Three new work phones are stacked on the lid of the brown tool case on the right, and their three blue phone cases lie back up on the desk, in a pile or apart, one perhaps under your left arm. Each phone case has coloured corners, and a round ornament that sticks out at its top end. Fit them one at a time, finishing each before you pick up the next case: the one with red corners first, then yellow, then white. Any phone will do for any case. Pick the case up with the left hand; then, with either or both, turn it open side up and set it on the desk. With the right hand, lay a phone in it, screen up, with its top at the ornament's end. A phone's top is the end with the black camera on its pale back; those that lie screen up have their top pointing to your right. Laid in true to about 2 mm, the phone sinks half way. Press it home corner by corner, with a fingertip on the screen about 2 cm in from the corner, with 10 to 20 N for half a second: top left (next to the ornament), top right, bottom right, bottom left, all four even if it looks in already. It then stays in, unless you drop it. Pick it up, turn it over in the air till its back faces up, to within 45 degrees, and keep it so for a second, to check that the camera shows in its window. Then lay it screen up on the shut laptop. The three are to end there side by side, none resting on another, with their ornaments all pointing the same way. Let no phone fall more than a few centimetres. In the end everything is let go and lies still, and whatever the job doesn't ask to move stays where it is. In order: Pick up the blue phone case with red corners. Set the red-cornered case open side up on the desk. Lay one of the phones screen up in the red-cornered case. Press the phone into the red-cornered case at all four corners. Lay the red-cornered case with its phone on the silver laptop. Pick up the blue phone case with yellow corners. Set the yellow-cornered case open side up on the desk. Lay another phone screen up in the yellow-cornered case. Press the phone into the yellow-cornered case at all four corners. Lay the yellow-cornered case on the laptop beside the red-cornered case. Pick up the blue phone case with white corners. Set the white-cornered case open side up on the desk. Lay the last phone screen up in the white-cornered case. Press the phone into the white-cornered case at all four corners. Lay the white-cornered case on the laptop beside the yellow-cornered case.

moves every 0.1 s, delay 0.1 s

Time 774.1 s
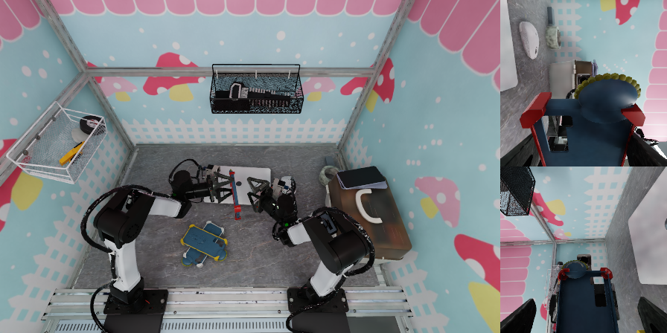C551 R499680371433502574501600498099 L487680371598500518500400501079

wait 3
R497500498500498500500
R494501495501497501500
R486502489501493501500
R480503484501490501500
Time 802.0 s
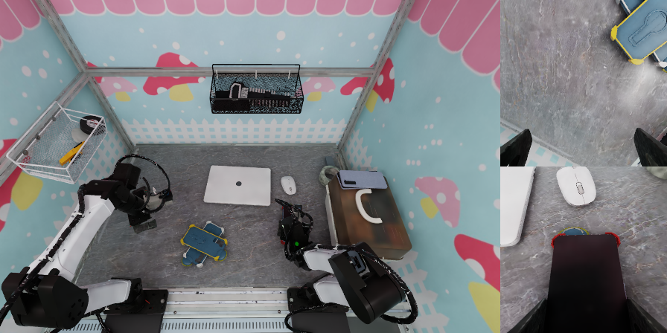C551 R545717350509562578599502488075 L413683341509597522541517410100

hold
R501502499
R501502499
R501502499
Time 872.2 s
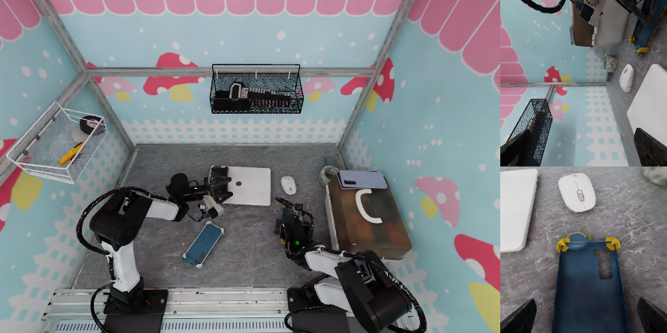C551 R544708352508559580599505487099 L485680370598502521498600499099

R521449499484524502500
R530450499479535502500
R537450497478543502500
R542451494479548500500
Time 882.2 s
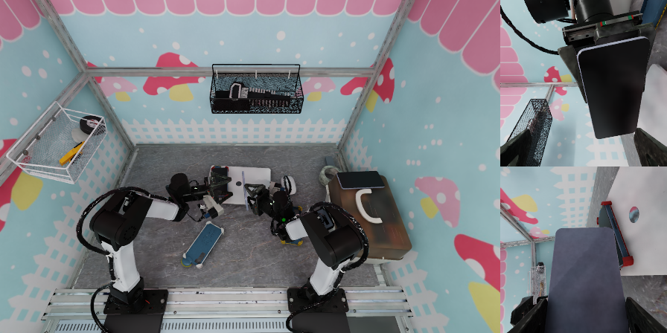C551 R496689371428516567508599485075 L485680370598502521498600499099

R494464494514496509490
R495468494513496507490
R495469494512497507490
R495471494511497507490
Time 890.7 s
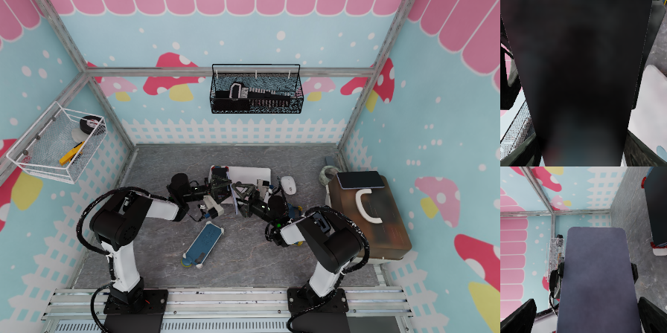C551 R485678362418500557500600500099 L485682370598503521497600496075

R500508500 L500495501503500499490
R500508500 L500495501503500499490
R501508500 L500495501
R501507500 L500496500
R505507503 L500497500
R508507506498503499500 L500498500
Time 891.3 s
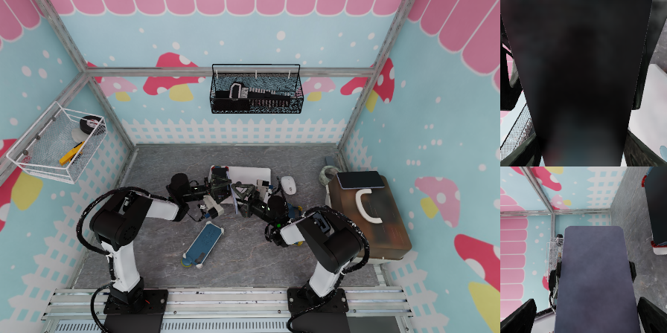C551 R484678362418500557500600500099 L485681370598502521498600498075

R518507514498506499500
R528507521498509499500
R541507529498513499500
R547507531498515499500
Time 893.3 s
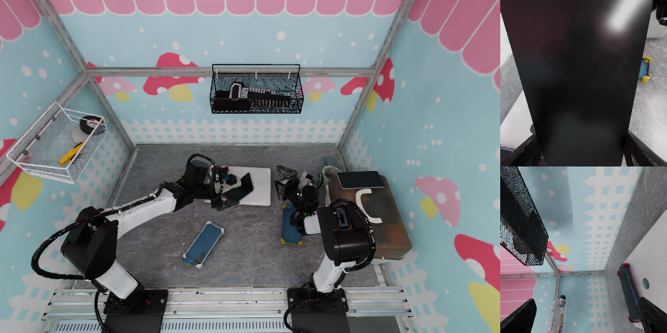C551 R528680386451502587500600497099 L490680361578559523526504403075

L503532470453469519490
L502547468453467523490
L501553466457464526490
L501551466461462528490
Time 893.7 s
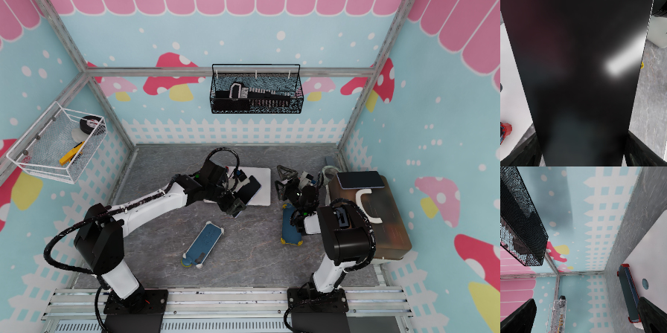C551 R528680386451502587500600497099 L494690354559579514554473420075

L501547466468460529490
L500544467473458531490
L498545468480458533490
L495546469485458535490
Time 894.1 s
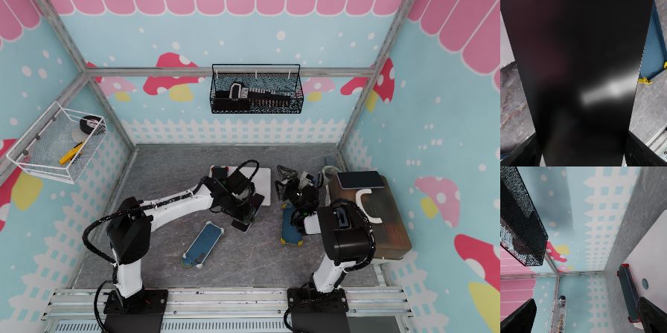C551 R528680386451502587500600497099 L499704345532594506585474454075

L490545474490465530490
L485542479494472525490
L480535486496482518490
L482528493498489513490
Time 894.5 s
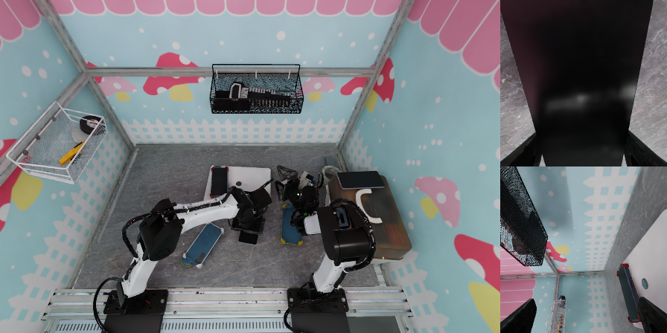C551 R528680386451502587500600497099 L501718338510599504598491480075

L485521495499494509490
L486520494499497508490
L486519493498499508490
L486518492498499508490
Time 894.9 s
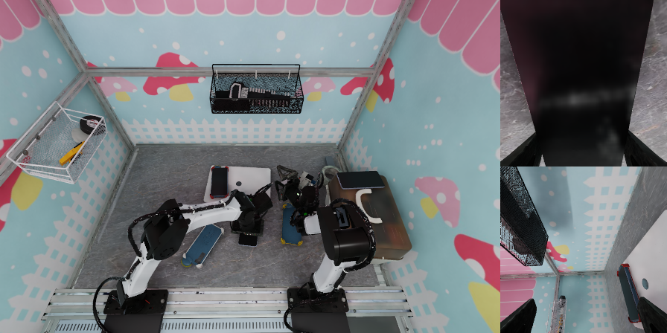C551 R528680386451502587500600498099 L501721339509599505599492485075

L486515492498500508490
L485512492498500508490
L485511491498500509490
L484510491498500509490
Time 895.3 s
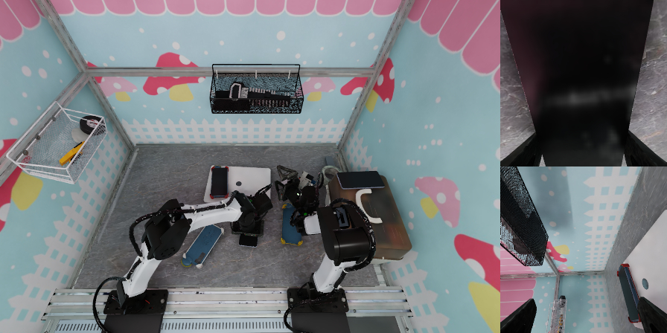C551 R528680386451502587500600498099 L501722339510599506599491485075

L484510491497500509490
L484510491497500509490
L486509492497500508490
L488507492498500506490
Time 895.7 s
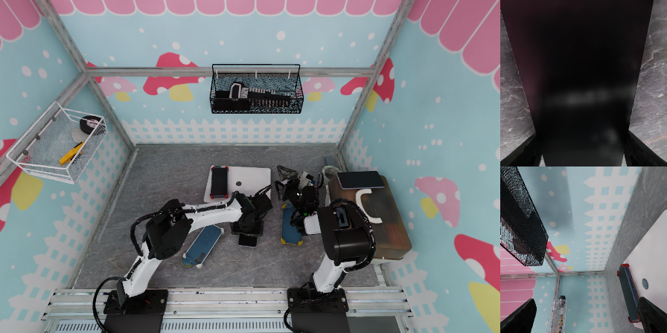C551 R528680386451502587500600498099 L500723339507600506599494486075

L489505494498500505490
L491505494498500504490
L492505495498500504490
L492504495498500504490
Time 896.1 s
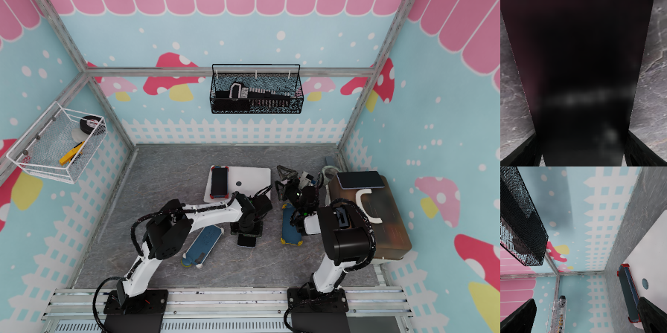C551 R528680386451502587500600498099 L499724339506600506599495486075

L492504495498500503490
L493504495498500503490
L495504496
L495504496
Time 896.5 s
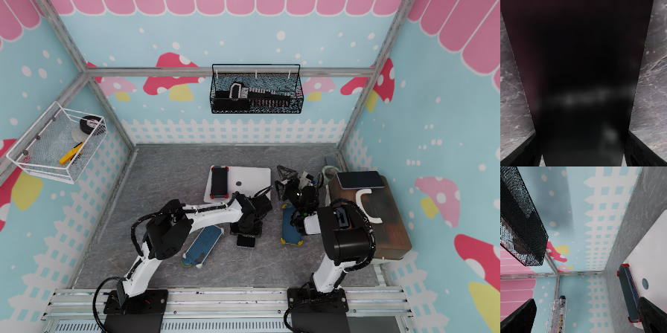C551 R529680386451502587500600498099 L498724339504600506599496486075

L495503496498500502526
L496503496498500502526
L497503497498500501518
L500502499
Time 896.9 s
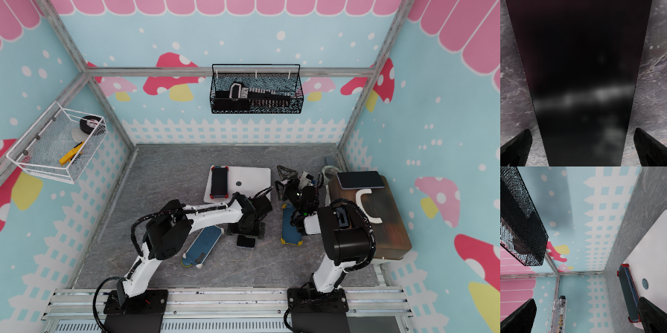C551 R529680386451502587500600498099 L497724338503600505599498485099

L502501500
L503500501500500499500
L504492501
L504484502
L503469503501501497500
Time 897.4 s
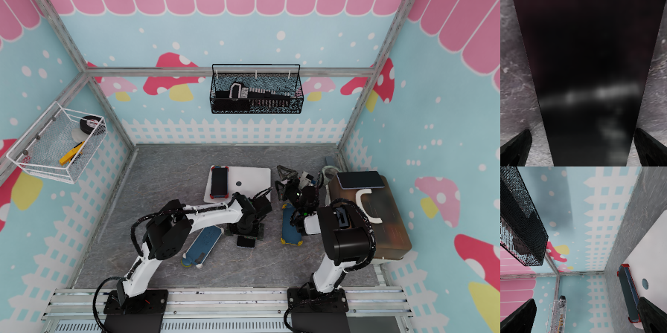C551 R529680386451502587500600498099 L496724337500600503599501486099

L504454505503501495500
R499502495497501497500 L489441506504503494500
R497504489493501494500 L474430507506505492500
R493511474484502484500 L455424507507507491500
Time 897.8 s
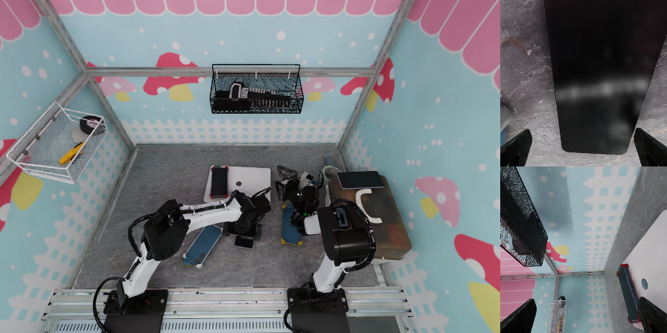C551 R529681385452505588501600495099 L490716335497600502599503484099

R488517461477502475500 L442428506507508492500
R487529451470501465500 L436439505507510493500
R490546447464501458500 L435448503507511494500
R490559447462501451500 L432460502507513495500
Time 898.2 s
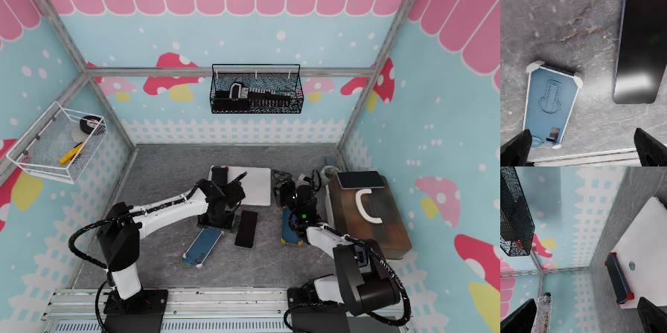C551 R521677372455528585523595481099 L467698335501600504598500480099

R489561444464499447500 L430468502507514494500
R487560441472496443500 L428476502507515494500
R489555442480495441500 L428479502508516494500
R490551447490493441500 L432481502509517494500
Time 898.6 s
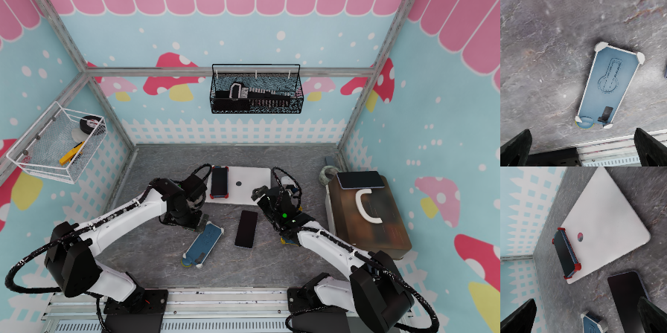C551 R508692355470567568566566464099 L439693333501600506597501475099

R492542453499492441500 L435481502510519494500
R495532462509490446500 L453483504510518494500
R493523469516488450500 L468485505510517495500
R499518481517491461500 L490487508509515495500
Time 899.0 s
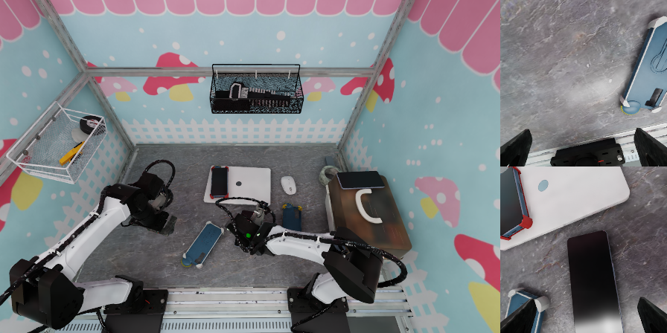C551 R499707338497576565595522479099 L417690331502600509595501468099

R501514490516493470500 L502489509508512495500
R506507500512498482500 L507488511508509495500
R507503505509501489500 L507488511508506495500
R506499506506501493500 L507488511508504495500
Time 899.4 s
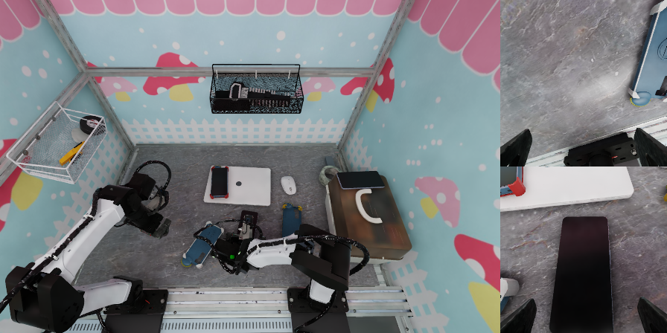C551 R498713335507568573599503487099 L416691331503600508592500460099

R506498504504501494500 L507488512509503495500
R506498502503501494500 L506489512508502495500
R507498501502500494500 L505490511507501496500
R507499501502500494500 L503493510505500498500
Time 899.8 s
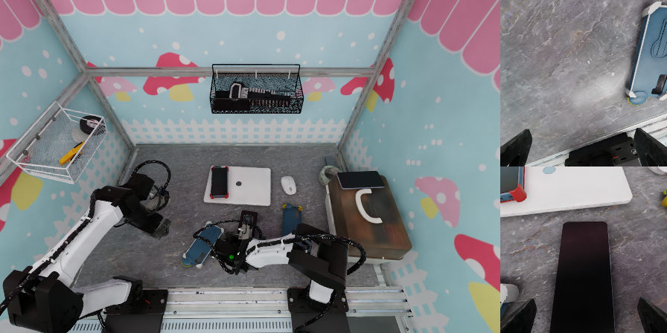C551 R497713336508566574599504487099 L417689331507599511591498458099

R506499501502500494500 L502495508504500499500
R506499500501500495500 L501497504
R505500499500500495500 L500499502
R503499499
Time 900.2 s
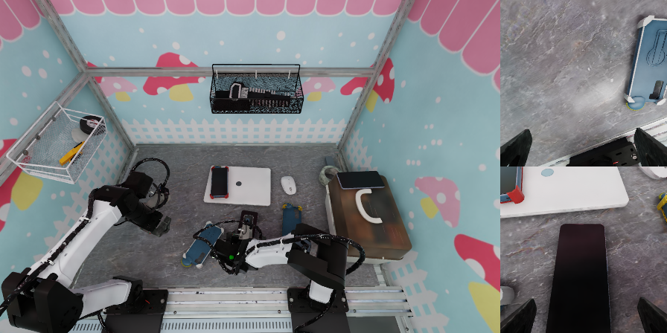C551 R499712336510565575599500486099 L418688333508599514590499457099

hold
hold
R498499501
R498500501
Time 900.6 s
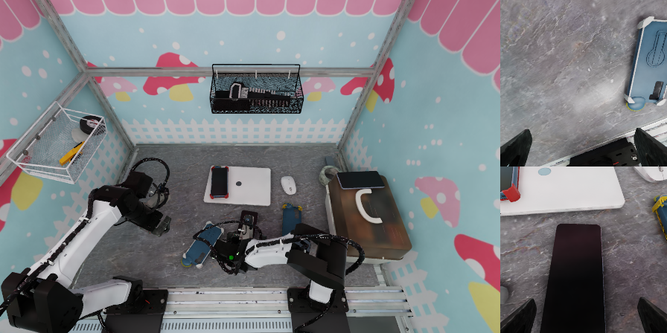C551 R499712336512565575599498487099 L418688333508599514590499457099

hold
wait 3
R498501504
R498502507501501501500
R497505515
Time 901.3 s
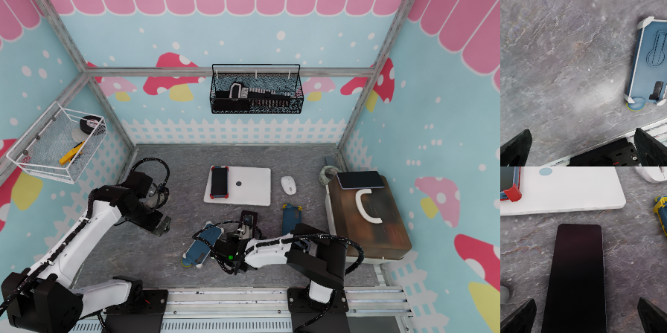C551 R499713336511565575599498487099 L418688333508599514590499457099

R497507522501503501500
R498505519501503502500
R496505517501502502500
R495505515
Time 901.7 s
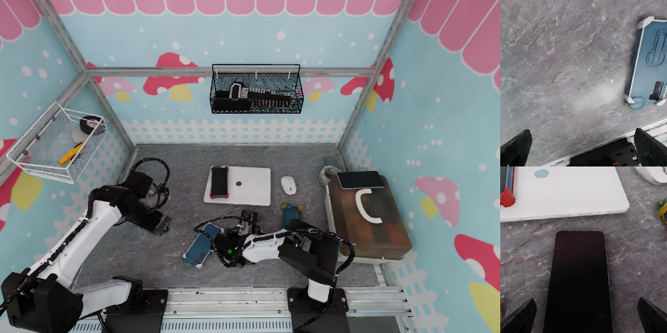C551 R499715341513564575599498485099 L418688333508599514590499457099

R496506516
R497508513501501502500
R497508509
R497508506
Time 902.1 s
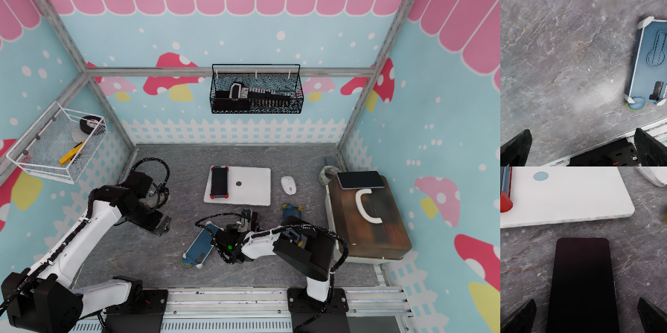C551 R498717345514563576599497484099 L418688333508599514590499457099

R498508505500500502493
R499509503500501502494
R500510502
R501509501
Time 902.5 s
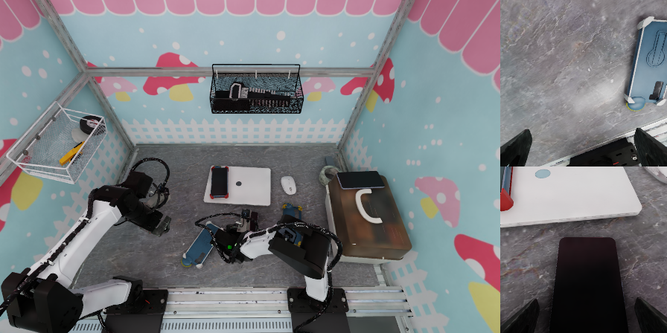C551 R497719346514563576599498484093 L418688333508599514590499457099

R501507501
R502506501
R503505500
R503504500
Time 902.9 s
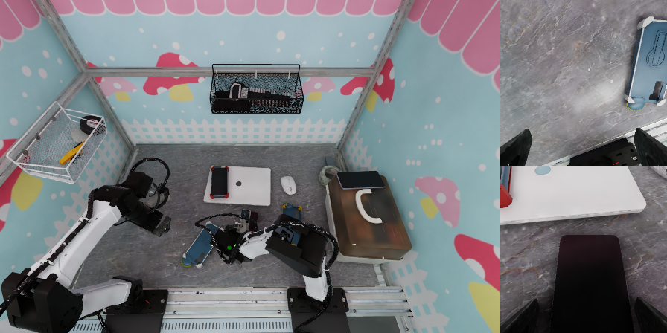C551 R497720346513563577599499484093 L418688333508599514590499457099

R504504500
R504504500
R504504500
R504504499
R504504498
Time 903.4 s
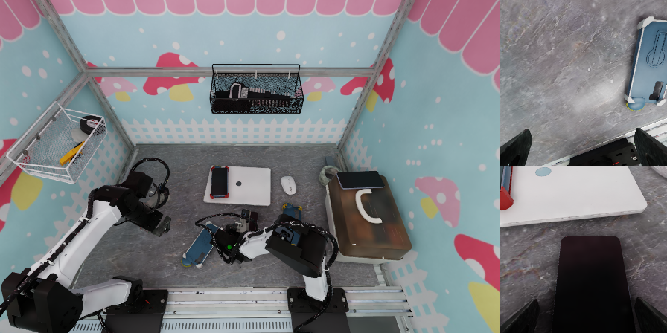C551 R497720346513563577599500483093 L418688333508599514590499457099

R503504498
R502503499
R501502499
hold
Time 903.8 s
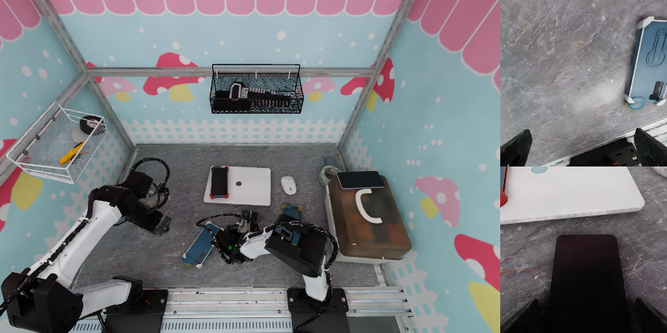C551 R498721346514563576599499483093 L418688333508599514590499457099

hold
hold
R499500499499499501492
R499500499499499500492
R499500500500500500484
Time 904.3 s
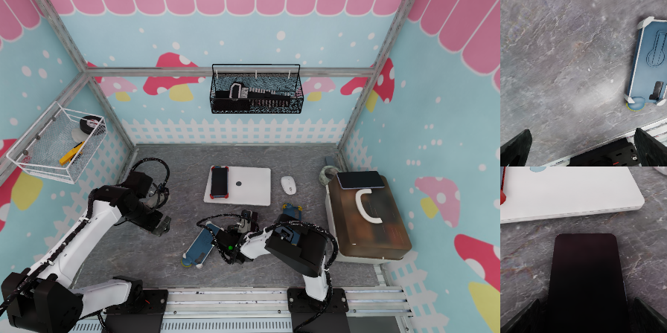C551 R498721346514564576599499483086 L418688333508599514590499457099

R499499500500500500484
R499499500500500500484
R499499500500500500485
R500499500500500500492
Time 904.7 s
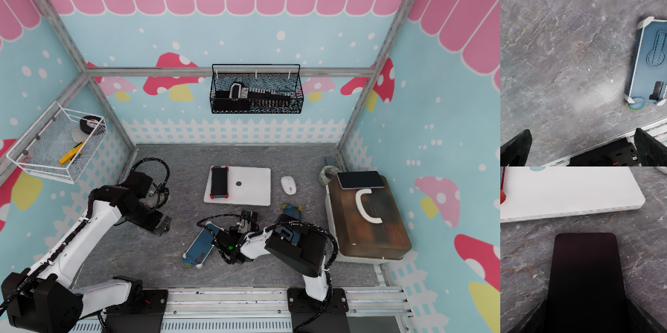C551 R498721346513564576599499483075 L418688333508599514590499457099

R499499500500500500492
R499499500500500500492
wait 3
R499494500
R499489500
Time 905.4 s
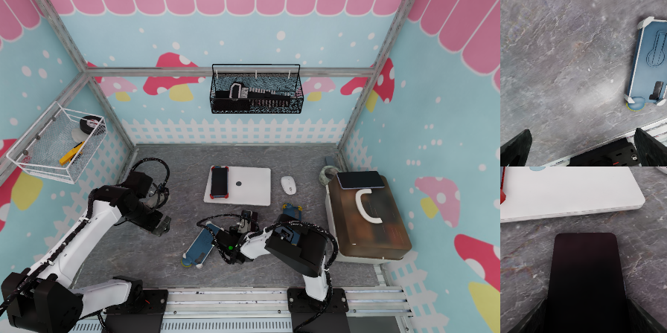C551 R498721346514564576599499483075 L418688333508599514590499457099

R501478501
R503468501
R515462503
R525460508503499502490
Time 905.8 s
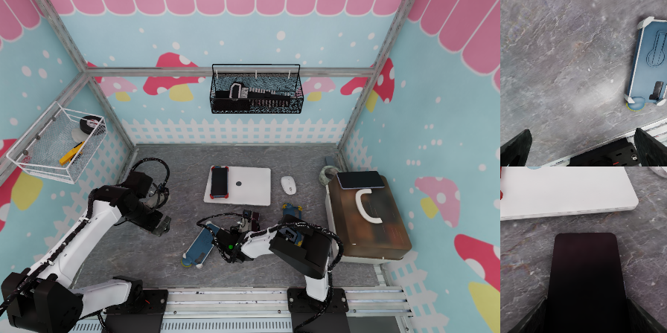C551 R499717345514566574599497483075 L418688333508599514590499457099

R524470508504499501490
R532480506503499499490
R534486505502497498490
R538485506503497500490
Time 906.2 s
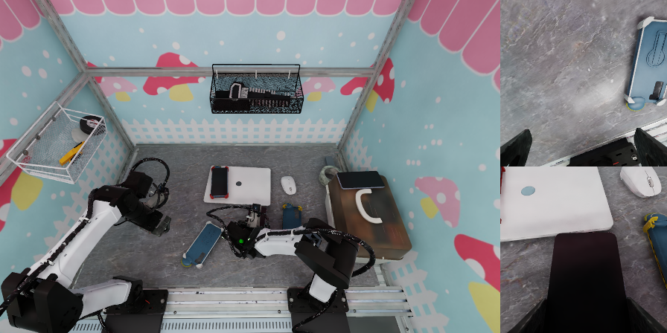C551 R510711346515566574599497483075 L418688333508599514590499457099

R538482509505498502490
R534483511505496503490
R529485510505496502490
R530489511505496502490
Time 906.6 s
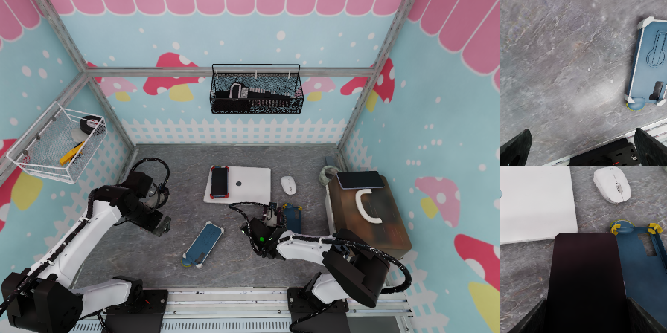C551 R526709346516567573598497482075 L418688333508599514590499457099

R530491511506495502490
R527492511506495502490
R524492511506494502490
R518491513507493503490
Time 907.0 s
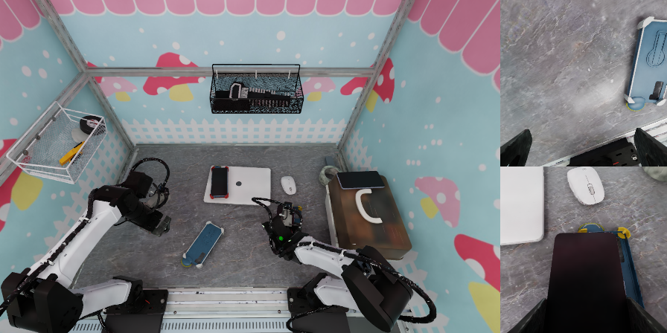C551 R538710347516568572598495482075 L418688333508599514590499457099

R516491513508494503490
R508489513508494503490
R501491513508494503490
R499493514509495504490
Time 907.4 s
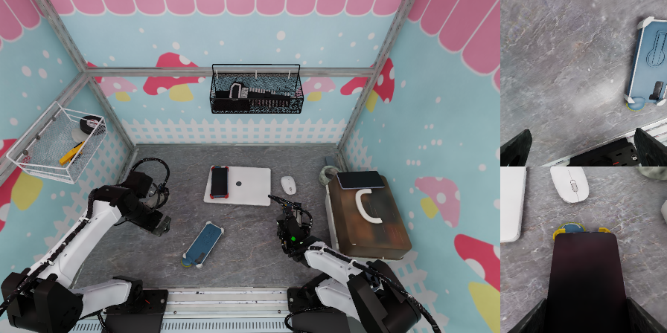C551 R545712347515569571599495484075 L418688333508599514590499457099

R500494513509496504490
R498495512509497503490
R494494513509497503490
R493494513509497503490
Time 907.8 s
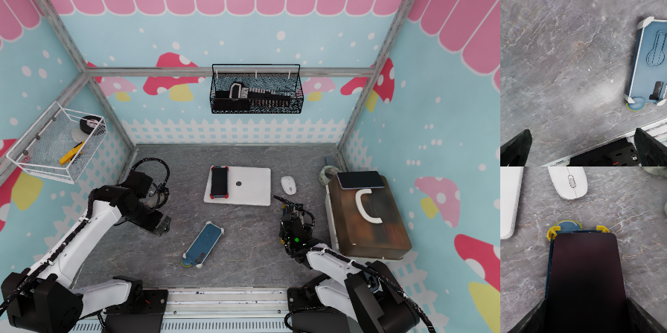C551 R547715347513569571599496486075 L418688333508599514590499457099

R494494513509498503490
R494494513509499503490
R495493513510499503490
R496493511509499503490
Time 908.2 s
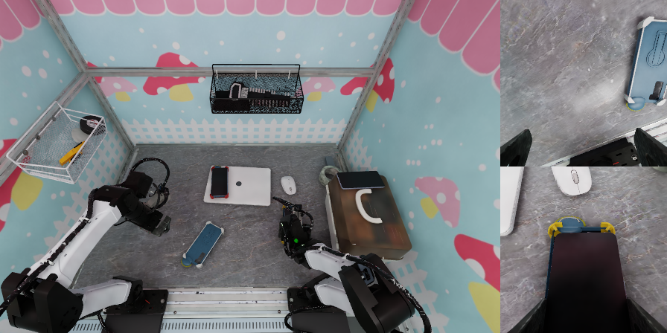C551 R546716348512568572599497487075 L418688333508599514590499457099

R496492509508499503490
R496491508507499502490
R497491508506499502490
R497491508506499502490
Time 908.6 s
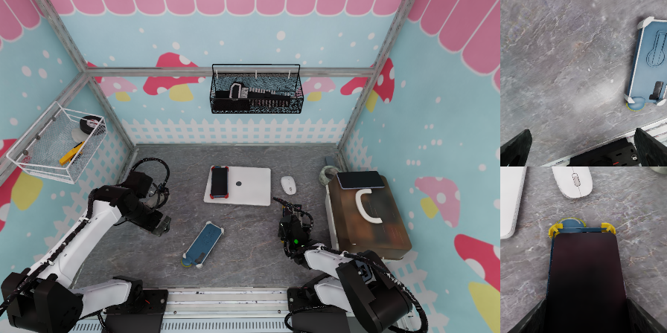C551 R546717348511567573599497487075 L418688333508599514590499457099

R497491508506499502490
R497491508506499502490
R497492507506500502490
R497492506505500502490
R498494504503500501490
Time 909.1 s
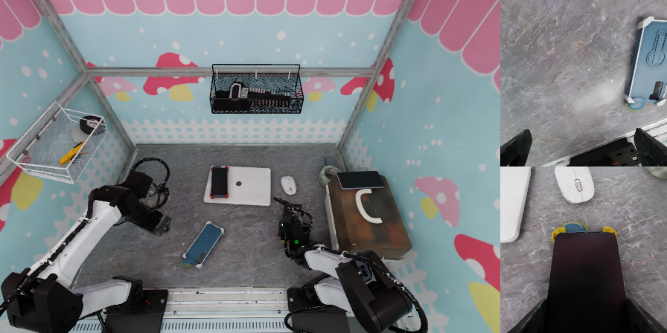C551 R545715349510564576599499488075 L418688333508599514590499457099

R499497502
R500498501
hold
hold
